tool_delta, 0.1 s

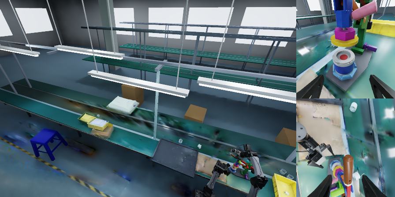R 1025 1438 1004, -22 83 51, 50 -35 79, 55. L 1018 1680 981, 97 17 19, 19 3 -98, 83. Camera 1754, 0 54 84, 100 0 0

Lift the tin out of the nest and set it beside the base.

R500500502501500500501 L496494512500501498501
